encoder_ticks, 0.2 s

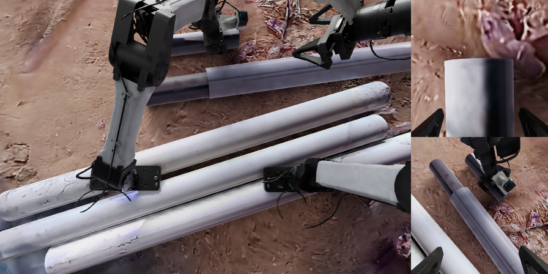R joints -10 85 77 -68 -39 -67, 314 -195 303, 30 59 -75, 89 -47 -1, 93. L joints -25 148 115 -36 16 55, 496 -29 39, 20 -39 -90, -98 -15 -15, 94. Camera 18 32 687, 18 -2 -98, 1 -100 2
1936,3013,2929,1277,1602,1290,93,1763,3729,3356,1640,2225,2674,94

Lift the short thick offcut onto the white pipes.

1936,3013,2929,1277,1602,1290,95,1773,3741,3346,1645,2209,2679,95
